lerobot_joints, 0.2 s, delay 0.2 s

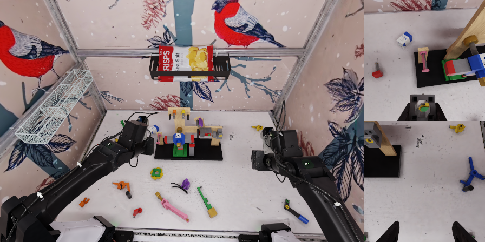R joints 7 54 59 -58 5 5, 250 -287 215, 61 1 -79, 0 -100 -1, 61. L joints -29 71 59 -33 -13 -18, 329 164 204, 71 -14 -69, -13 -99 7, 26. Camera -120 -6 802, 70 4 -72, 3 -100 -2
{"right_j1.pos": 7.4, "right_j2.pos": 53.9, "right_j3.pos": 59.3, "right_j4.pos": -57.8, "right_j5.pos": 4.7, "right_j6.pos": 5.4, "right_grip.pos": 66, "left_j1.pos": -28.7, "left_j2.pos": 70.6, "left_j3.pos": 59.2, "left_j4.pos": -32.8, "left_j5.pos": -13.0, "left_j6.pos": -17.7, "left_grip.pos": 28}

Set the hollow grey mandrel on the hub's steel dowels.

{"right_j1.pos": 7.4, "right_j2.pos": 53.9, "right_j3.pos": 59.3, "right_j4.pos": -57.8, "right_j5.pos": 4.7, "right_j6.pos": 5.4, "right_grip.pos": 65, "left_j1.pos": -43.2, "left_j2.pos": 88.5, "left_j3.pos": 78.4, "left_j4.pos": -37.0, "left_j5.pos": -28.6, "left_j6.pos": -34.6, "left_grip.pos": 16}
